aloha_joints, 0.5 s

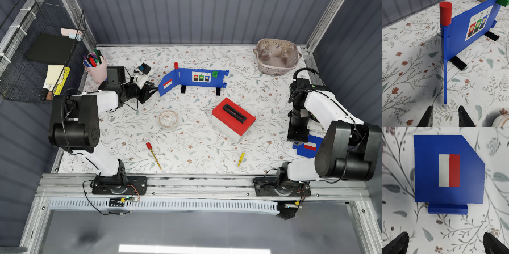R joints -6 78 49 -64 18 100, 190 -377 70, -7 -29 -95, -96 27 -1, 79. L joints 0 93 45 7 40 28, 395 198 99, 58 -63 -51, -73 -68 0, 26. Camera -196 23 840, 47 2 -88, 1 -100 -1
[0.000, 1.623, 0.785, 0.122, 0.691, 0.496, 0.28, -0.106, 1.357, 0.854, -1.115, 0.309, 1.745, 0.87]

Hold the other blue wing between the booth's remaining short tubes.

[0.000, 1.623, 0.785, 0.122, 0.691, 0.496, 0.29, -0.121, 1.370, 0.811, -1.054, 0.310, 1.725, 0.88]
